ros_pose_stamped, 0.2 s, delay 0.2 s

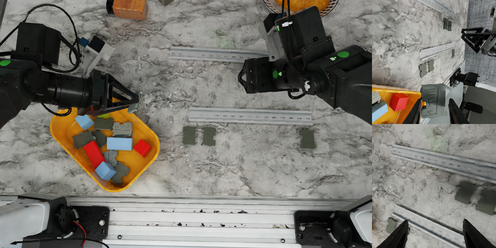R 314 -121 99, 38 37 -85, 23 -93 -30, 68. L 238 145 143, 8 -81 -58, -7 -59 80, 35. Camera 7 -6 712, 30 6 -95, 2 -100 -5
right_pose: {position: {x: 0.3139, y: -0.1214, z: 0.0990}, orientation: {x: -0.958, y: -0.081, z: -0.213, w: 0.174}}
right_gripper: {position: 0.0682}
left_pose: {position: {x: 0.2379, y: 0.1452, z: 0.1431}, orientation: {x: 0.890, y: -0.012, z: 0.053, w: 0.453}}
left_gripper: {position: 0.0349}

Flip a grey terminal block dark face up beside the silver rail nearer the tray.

right_pose: {position: {x: 0.3078, y: -0.0887, z: 0.1466}, orientation: {x: -0.868, y: -0.181, z: -0.340, w: 0.313}}
right_gripper: {position: 0.0691}
left_pose: {position: {x: 0.2570, y: 0.0983, z: 0.1820}, orientation: {x: 0.795, y: 0.057, z: 0.004, w: 0.604}}
left_gripper: {position: 0.0222}
